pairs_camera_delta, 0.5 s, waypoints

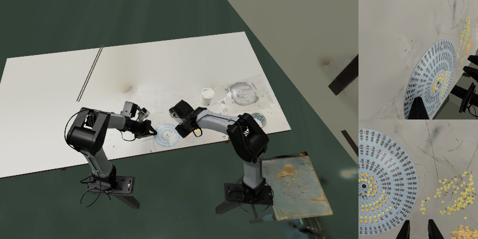R 20 53 1077, -21 26 94, 74 -59 32, 24. L -123 69 1084, 70 28 65, 71 -35 -61, 0. Camera 1000, 2 -48 -88

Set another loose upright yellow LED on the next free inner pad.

R: position x=-1 y=-7 z=+2 rotation rx=+2.0 ry=-2.7 rz=+0.8 grip=+1 | L: position x=+0 y=+0 z=+0 grip=+1
